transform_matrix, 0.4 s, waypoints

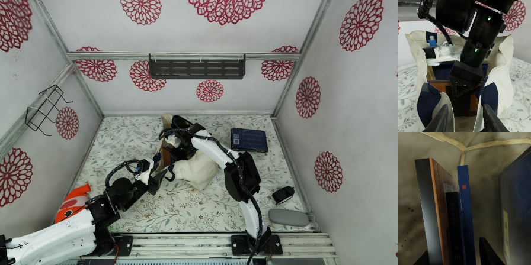R 348 27 126, 11 36 -92, 74 -65 -17, 44. L 235 85 219, 80 -57 -17, -58 -81 -1, 43. Camera -127 -68 881, 64 -1 -77, -1 -100 0
right matrix: 0.668 0.736 0.109 0.348 0.662 -0.655 0.365 0.027 0.340 -0.172 -0.925 0.126; gripper: 0.044
left matrix: 0.135 -0.580 0.803 0.235 -0.103 -0.815 -0.571 0.085 0.985 -0.006 -0.170 0.219; gripper: 0.043

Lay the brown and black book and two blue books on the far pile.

right matrix: 0.644 0.753 0.133 0.354 0.674 -0.642 0.366 0.025 0.361 -0.146 -0.921 0.129; gripper: 0.000
left matrix: 0.135 -0.580 0.803 0.234 -0.105 -0.815 -0.570 0.084 0.985 -0.007 -0.171 0.219; gripper: 0.000
